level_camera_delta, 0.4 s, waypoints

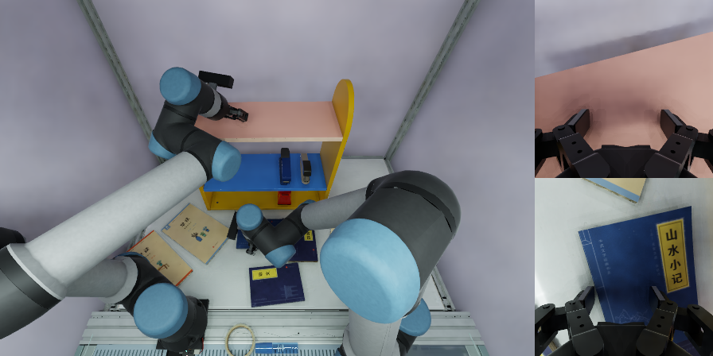R -50 870 410, 2 98 21, 24 -21 95, 62. L -121 466 651, 23 73 65, 94 0 -34, 78. Camera 898, -1 77 64, 100 1 0

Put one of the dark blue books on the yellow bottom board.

R508500521500500500501 L500510499498500501499
